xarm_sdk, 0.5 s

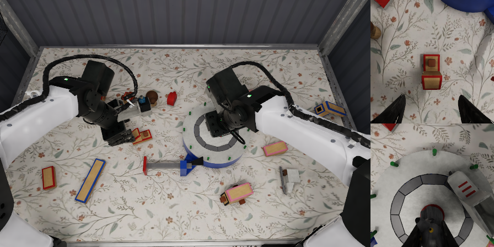R 345 -106 91, 35 13 -93, 34 -94 0, 25. L 336 154 78, 12 -36 -92, -95 -33 0, 68. Camera 3 4 709, 49 -2 -87, -1 -100 2
right.set_servo_cartesian([345.3, -105.9, 90.8, 179.9, -22.1, 19.7])
right.set_gripper_position(228)
left.set_servo_cartesian([335.9, 154.2, 78.1, 179.8, -22.4, -70.9])
left.set_gripper_position(624)

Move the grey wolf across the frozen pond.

right.set_servo_cartesian([346.0, -105.1, 85.2, 180.0, -22.4, 19.6])
right.set_gripper_position(0)
left.set_servo_cartesian([336.1, 154.4, 78.1, 179.9, -22.4, -70.9])
left.set_gripper_position(619)
